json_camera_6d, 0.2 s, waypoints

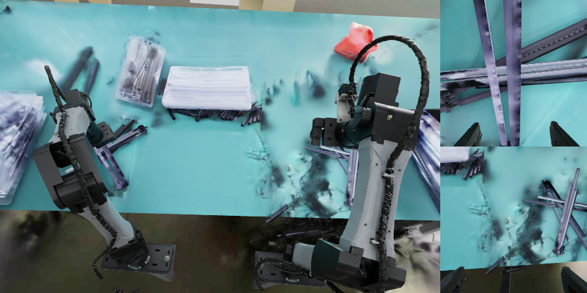R 286 -26 669, 2 4 100, 100 9 -2, 93. L -408 -3 900, -13 35 93, 82 -49 29, 67. Camera 869, 3 -52 -85
{"right": {"position": [0.286, -0.026, 0.669], "rotation": [0.086, -0.995, 0.040, 0.996, 0.085, -0.022], "gripper": 0.093}, "left": {"position": [-0.408, -0.003, 0.900], "rotation": [-0.562, -0.797, 0.222, 0.818, -0.494, 0.295], "gripper": 0.067}}

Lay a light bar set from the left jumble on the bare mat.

{"right": {"position": [0.286, -0.026, 0.669], "rotation": [0.086, -0.995, 0.040, 0.996, 0.085, -0.022], "gripper": 0.093}, "left": {"position": [-0.416, -0.006, 0.904], "rotation": [-0.588, -0.782, 0.207, 0.797, -0.516, 0.313], "gripper": 0.067}}
